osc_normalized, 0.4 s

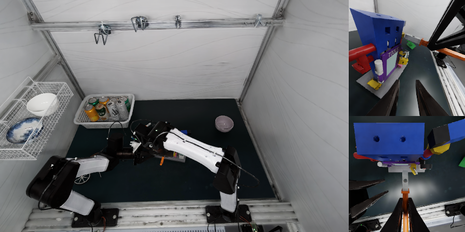R 235 -17 192, 35 -7 -93, -21 -98 0, 10. L 259 53 126, 12 -96 -25, -95 -18 25, 30. Camera -138 -58 879, 65 -1 -76, -2 -100 -1

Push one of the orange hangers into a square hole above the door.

[0.006, 0.004, 0.003, 0.002, 0.008, -0.003, 0.90, 0.000, 0.000, 0.000, 0.000, 0.000, 0.000, 0.33]
